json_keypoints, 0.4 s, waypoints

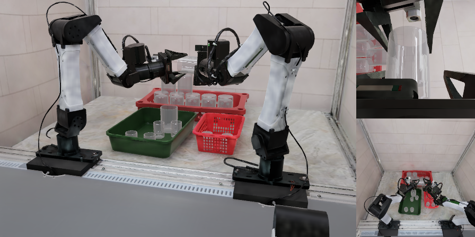R 347 -33 272, 86 51 0, 2 -4 100, 93. L 356 19 263, 59 -80 12, 22 1 -97, 65. Camera -870 -264 489, 92 23 -33, 24 -97 0
{"right": {"points": [244.1, -94.9, 271.5, 345.8, -31.0, 215.4, 348.3, -35.5, 327.8]}, "left": {"points": [285.3, 115.1, 248.7, 365.3, 19.7, 221.8, 346.3, 18.6, 305.1]}}

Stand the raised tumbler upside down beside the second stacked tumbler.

{"right": {"points": [244.5, -93.1, 263.8, 345.3, -28.6, 206.6, 349.6, -34.2, 319.2]}, "left": {"points": [285.5, 117.3, 248.2, 369.1, 25.0, 231.8, 349.8, 24.8, 303.8]}}
